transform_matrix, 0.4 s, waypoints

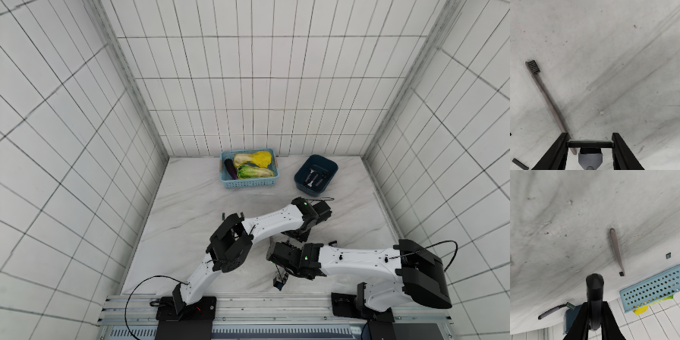R 178 -50 78, 56 10 -82, 31 89 33, 12. L 247 -79 83, 25 6 -97, -41 -90 -16, 38. Camera -118 61 892, 65 0 -76, 0 -100 -1
right matrix: -0.768 0.314 0.559 0.178 0.440 0.892 0.105 -0.050 -0.465 0.326 -0.823 0.078; gripper: 0.012
left matrix: 0.879 -0.407 0.249 0.247 -0.433 -0.899 0.059 -0.079 0.200 -0.159 -0.967 0.083; gripper: 0.038

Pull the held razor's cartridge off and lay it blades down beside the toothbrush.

right matrix: -0.764 0.314 0.563 0.180 0.444 0.890 0.105 -0.051 -0.468 0.330 -0.819 0.078; gripper: 0.000
left matrix: 0.879 -0.409 0.245 0.273 -0.434 -0.899 0.057 -0.094 0.197 -0.156 -0.968 0.095; gripper: 0.000
